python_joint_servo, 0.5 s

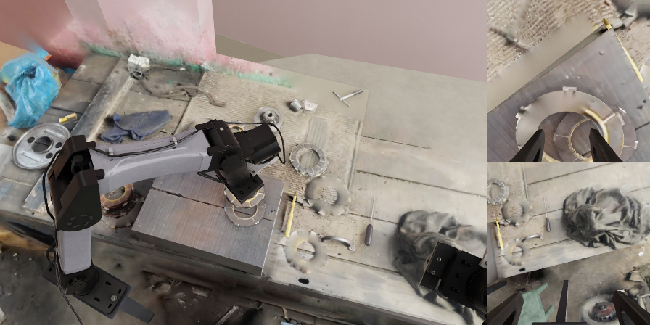R joints -14 76 99 -85 -6 -11, 273 -355 322, 48 1 -88, -1 -100 -2, 92. L joints -38 112 96 -61 -4 -14, 348 61 125, 22 -6 -97, -40 -92 -3, 48. Camera 8 -110 861, 47 24 -85, 45 -89 0
right.servo_j([-0.246, 1.331, 1.730, -1.477, -0.111, -0.199])
right.gripper.move(0.092)
left.servo_j([-0.658, 1.960, 1.684, -1.065, -0.071, -0.240])
left.gripper.move(0.048)

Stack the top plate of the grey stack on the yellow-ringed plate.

left.servo_j([-0.755, 1.830, 1.544, -0.962, -0.135, -0.382])
left.gripper.move(0.068)
